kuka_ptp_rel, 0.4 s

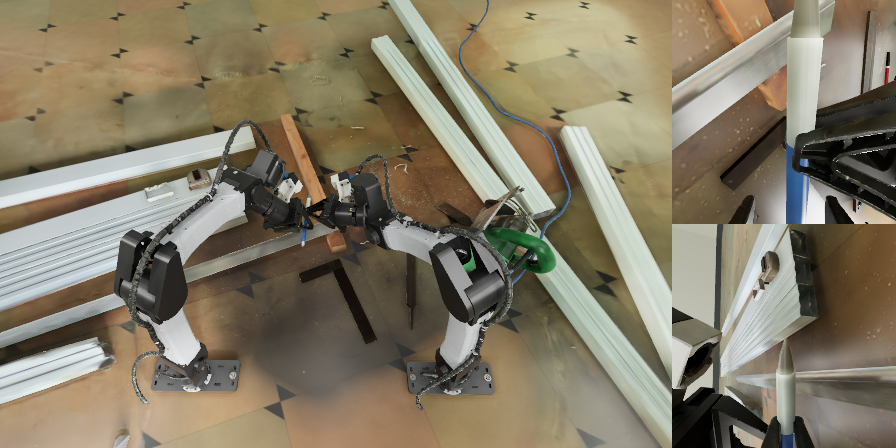R joints 31 104 62 15 -36 60, 370 38 158, 31 88 -37, 10 -41 -91, 9. L joints -26 102 85 -53 28 -23, 328 54 151, 7 -56 -83, -15 -83 54, 39. Camera -156 -33 932, 53 1 -85, 1 -100 0

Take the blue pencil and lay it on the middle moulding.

R: PTP_REL {A1 0.05, A2 -0.01, A3 -0.02, A4 0.35, A5 0.01, A6 -0.12}
R: GRIP(0.0)
L: PTP_REL {A1 -0.08, A2 0.15, A3 -0.07, A4 0.27, A5 0.27, A6 -0.08}
L: GRIP(0.0)
